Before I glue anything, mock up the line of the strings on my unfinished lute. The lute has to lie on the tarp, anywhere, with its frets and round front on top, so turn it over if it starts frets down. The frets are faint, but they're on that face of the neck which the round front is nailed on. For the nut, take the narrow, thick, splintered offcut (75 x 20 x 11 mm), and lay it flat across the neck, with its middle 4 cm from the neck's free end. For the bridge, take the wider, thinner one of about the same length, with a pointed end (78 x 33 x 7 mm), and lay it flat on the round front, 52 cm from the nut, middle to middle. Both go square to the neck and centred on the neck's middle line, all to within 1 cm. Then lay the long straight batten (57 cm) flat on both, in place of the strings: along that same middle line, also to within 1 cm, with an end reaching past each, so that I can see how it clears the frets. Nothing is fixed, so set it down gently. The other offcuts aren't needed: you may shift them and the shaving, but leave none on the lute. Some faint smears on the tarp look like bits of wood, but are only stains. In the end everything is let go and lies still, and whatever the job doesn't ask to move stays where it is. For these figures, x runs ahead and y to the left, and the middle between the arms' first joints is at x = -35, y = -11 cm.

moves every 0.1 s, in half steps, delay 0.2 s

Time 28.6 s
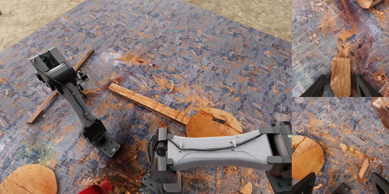C555 R592643285543590509515502401092 L418712405550582528548501413034

L500498500500500500470
L500498500500500500470
L500498500500500500470
hold
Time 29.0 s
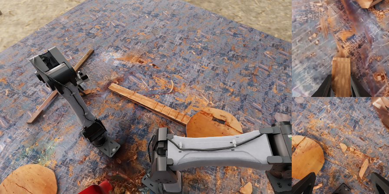C555 R592643285543590509515502401092 L418712405550582528549501413032

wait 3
L512472496
L524446491500498500490
L549434481500494500490
L573432472499492498490
L574450471496494495490
L577468471495490494490
L578480470495488494490
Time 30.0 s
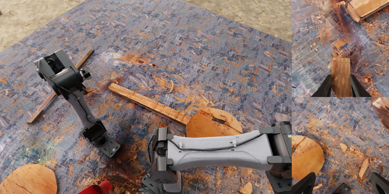C555 R592643285543590509515502401092 L426704402547583531550504413032

L590482468498488494490
L558482489503490497490
L553482496507488499490
L557484497507486499490
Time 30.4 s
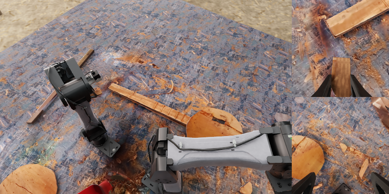C555 R593643285543590509515502401092 L439702395549583528552498415032

L577484487507486499490
L553482498507488499490
L550484501507484499490
L556486499506484501490
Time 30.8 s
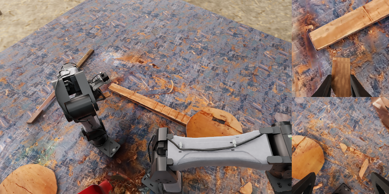C555 R593643285543590509515502401092 L451701391548582529554498416032

L574486489506486501490
L551484500508484501490
L547486503506480501490
L552488501506478501490
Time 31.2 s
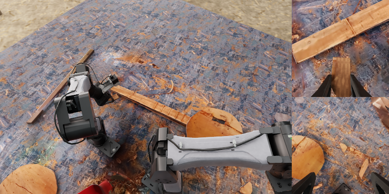C555 R593643285543590509515502401092 L462700386547583530557497418032

L571484496508480501490
L549482506510480500490
L547480513509474498490
L551480515509472498490
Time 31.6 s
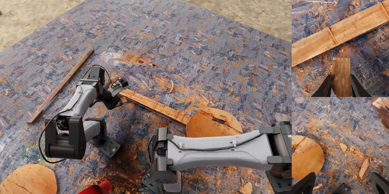C555 R593643285543590509515502401092 L473700380546584529556497417032

L573480505512476498490
L554478515515474496490
L555472523518470493490
L561470525518468490490
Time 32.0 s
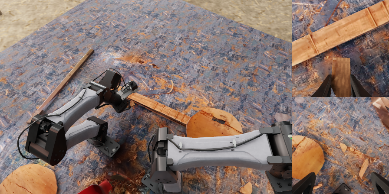C555 R593643285543590509515502401092 L482700375543586527558496418032

L584468514518472490490
L569464524518474488490
L572458529519470485490
L589442531522470480490
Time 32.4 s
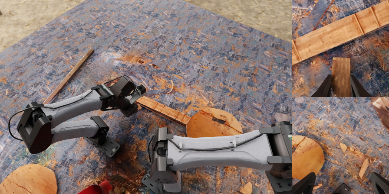C555 R593643285543590509515502401092 L490702370537589528562499421032

L614434520522476477490
L598436526521476475490
L594440524520474474490
L599442517518476475490
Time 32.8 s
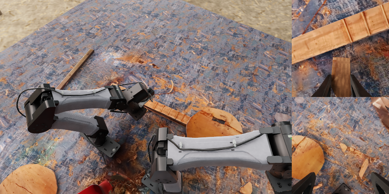C555 R593643285543590509515502401092 L499702369532589532567503425032

L617442505517478476490
L601446510515480475490
L600446509514480473490
L600448506515480475490
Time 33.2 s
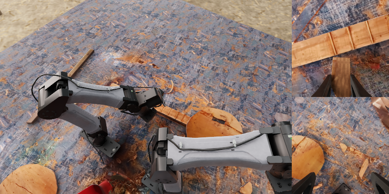C555 R593643285543590509515502401092 L509700366530588536571505429032

L618450497514482476490
L598452500512484477490
L595454500512482477490
L597454499512482480490
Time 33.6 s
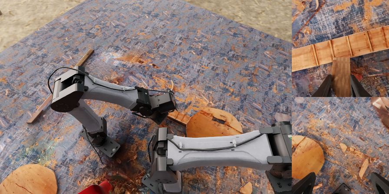C555 R593643285543590509515502401092 L521699363530587539574505433032

L610456490510482481490
L584462496510486484490
L577466494510484487490
L578466491510484490490
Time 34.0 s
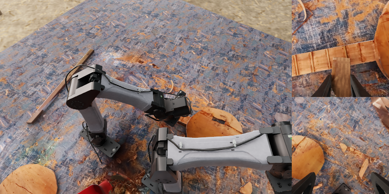C555 R593643285543590509515502401092 L535696360532585542578502437032

L597466483510484490490
L576468489510486490490
L571470492510486490490
L571472492511486494490
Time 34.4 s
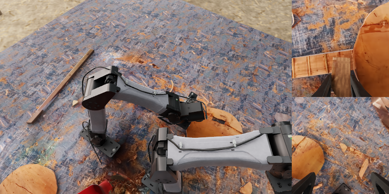C555 R593643285543590509515502401092 L547695356531584544581501441032

L590470484509486492490
L572474488509488492490
L565476488511488494490
L562480491510486497490
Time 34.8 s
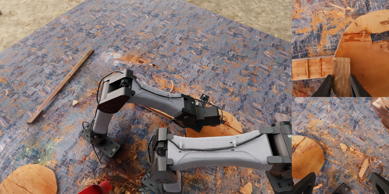C555 R593643285543590509515502401092 L558694353531584545583500444032

L571482489511486494490
L558484489511488494490
L542492494510490497490
L536494499510492497490
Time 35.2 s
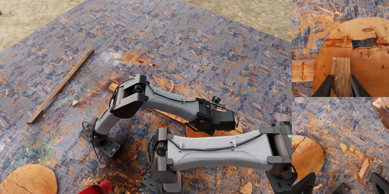C555 R593643285543590509515502401092 L567693350529584546585500448032

L533496502510492497490
L528498500510494497490
L528494500511494494490
L527492501511496494490
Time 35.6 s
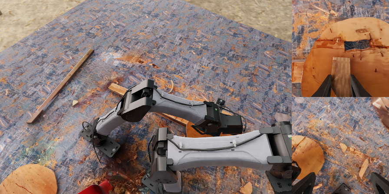C555 R593643285543590509515502401092 L571695349526584547587501450032

L527492501511496494490
L530492502511496494490
L527492501511496494490
L521490504511496494490
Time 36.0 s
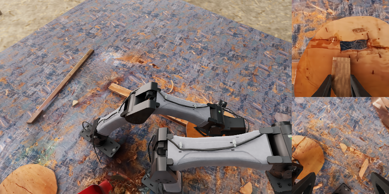C555 R593643285543590509515502401092 L573697348526584547587501451032

L515488506511496494490
L513484507511496494490
L515484506511498494490
L515484506511498494490
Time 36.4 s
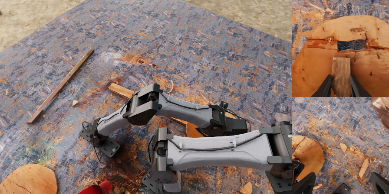C555 R593643285543590509515502401092 L574697347525584548587501451032

L514488504509498495490
L508494504507498497490
L503498503
hold
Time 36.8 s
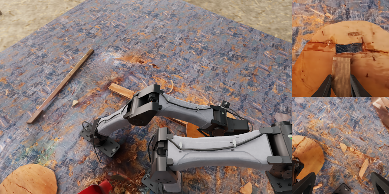C555 R593643285544590509515502401092 L576695348527582551588501452032

hold
hold
hold
L502508496497502500490
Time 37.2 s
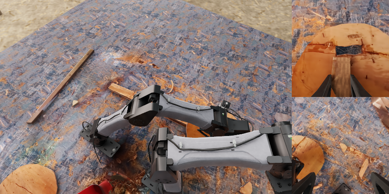C555 R593643285544590509515502401092 L575696348526581552588502452032

L502512493496504498490
L502518490496504498490
L502522490496504498490
L507518489496504495490
L510514490495504494490
L509510492496504495490
L509504492496504495490
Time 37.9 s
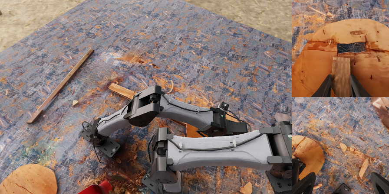C555 R593643285544590509515502401092 L575699348526581552588503452032

L509502492496504495490
L508502494496504495490
L508502494496502495490
L505500493495502497490
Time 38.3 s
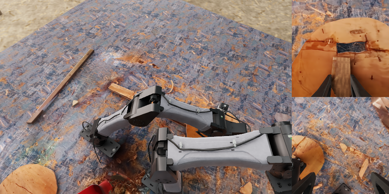C555 R593643285544590509515502401092 L575699348527581552588502452032

L505498493495502497490
L503498495
L502496496
L499498496
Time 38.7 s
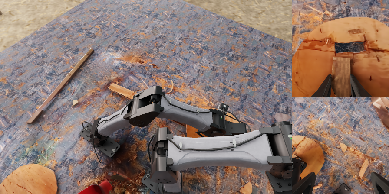C555 R593643285544590509515502401092 L576700347528581551588500452032

L497498497
L497496497
L497496497
L496498498
L497498500
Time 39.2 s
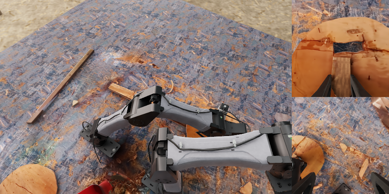C555 R593643285544590509515502401092 L576700347528581551587500452032

hold
hold
hold
hold
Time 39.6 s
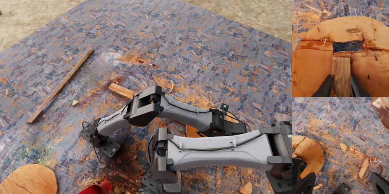C555 R593643285544590509515502401092 L576700347529582550587499451032

L498498501501500502534
L498498501502500499534
L501496502502500499528
L501496504
L501496504
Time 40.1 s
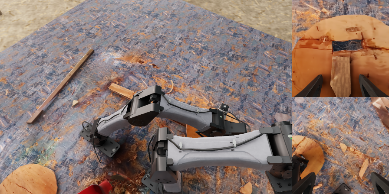C555 R593643285544590509515502401092 L576700346529582549587499451064

L501496504
L501496504
L501476504
L501456504
L500438503503502500500
L497420500503504497500
L482428491503514500500
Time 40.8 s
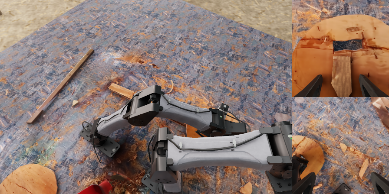C555 R593643285544590509515502401092 L576696346529582549587499450064

L469438484503524503500
L453464471503536507500
L447494460500546510500
L452514451499552511500
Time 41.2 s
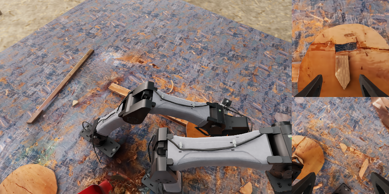C555 R593643285544590509515502401092 L571688346532582548582502443064

L466516448498556507500
L476510448495558504500
L478506448495558504500
L482504450494558502500
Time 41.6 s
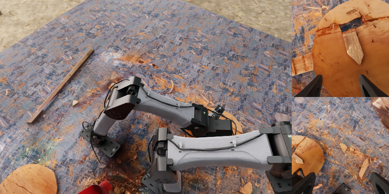C555 R593643285544590509515502401092 L560692340533586540565510424064

L481506451494558505500
L479508452494560508500
L479508452494560508500
L481508451495560509500
